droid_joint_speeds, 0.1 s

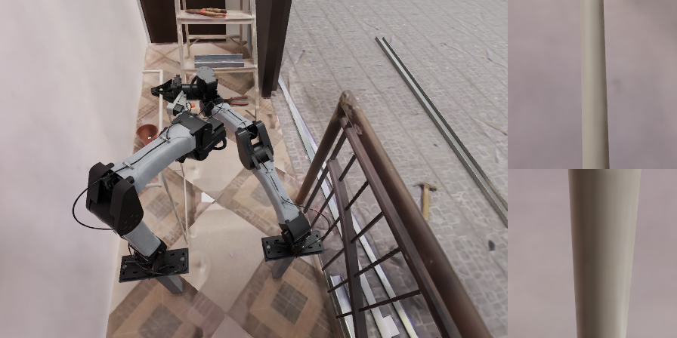R joints 26 151 136 30 -65 -77, 507 192 698, -4 99 11, -1 -11 99, 9. L joints -42 89 82 -91 -64 -27, 284 176 686, 56 71 -43, 0 -52 -85, 9. Camera -257 8 1303, 55 -14 -82, -16 -99 7

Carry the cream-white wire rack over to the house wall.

[-0.01, 0.00, 0.03, -0.03, -0.02, -0.01, 1.00, 0.02, -0.01, 0.01, 0.02, 0.02, 0.06, 1.00]
